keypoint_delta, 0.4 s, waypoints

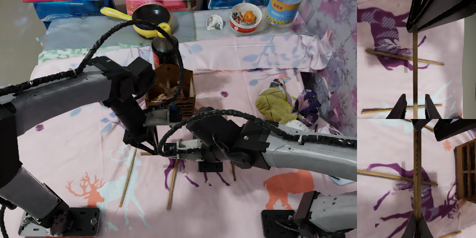R 36 648 254, -40 88 26, -1 -29 96, 6. L -68 624 263, 41 84 -35, 0 -39 -92, 26. Camera 733, -1 87 49, 100 1 0

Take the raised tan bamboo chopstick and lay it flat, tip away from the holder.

R500508486507497524519502511 L476465495508507517494507525
